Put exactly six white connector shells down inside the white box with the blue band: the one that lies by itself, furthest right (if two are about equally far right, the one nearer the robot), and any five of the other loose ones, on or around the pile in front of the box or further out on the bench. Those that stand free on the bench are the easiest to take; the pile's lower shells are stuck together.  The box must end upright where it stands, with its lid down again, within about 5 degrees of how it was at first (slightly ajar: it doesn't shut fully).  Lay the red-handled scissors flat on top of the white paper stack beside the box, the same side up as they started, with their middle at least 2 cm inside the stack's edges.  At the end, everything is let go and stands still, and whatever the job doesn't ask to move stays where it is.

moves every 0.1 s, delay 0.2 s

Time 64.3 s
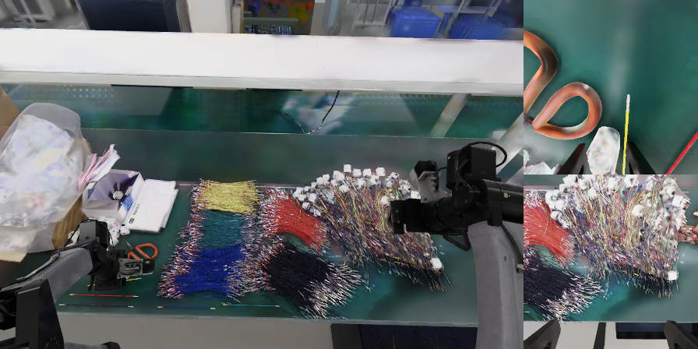C547 R588632337501588548600501498092 L402703335496596527514528405035

L500500498499499500494
L501500498499500500494
L501500498499500500494
L500500498499500500494
L501500498499499500494
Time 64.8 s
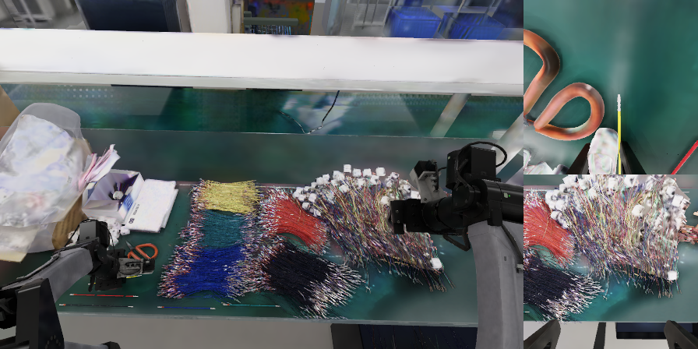C547 R588632337501588548600501498092 L402703335496596528514528405025

L501500498499499500494
L500500498499500500494
L500500498499500500494
L500500498499500500495
L500500498499500500495
